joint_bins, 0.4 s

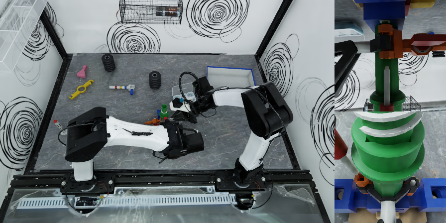R joints 24 101 52 -21 -53 -66, 255 -44 84, -13 81 -57, 99 16 1, 12. L joints -80 105 70 -49 -63 98, 206 -4 150, 88 11 -46, -11 99 3, 11. Camera -196 20 860, 53 -4 -85, -3 -100 3

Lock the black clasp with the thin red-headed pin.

128 128 128 128 128 128 0 129 123 115 146 125 130 0
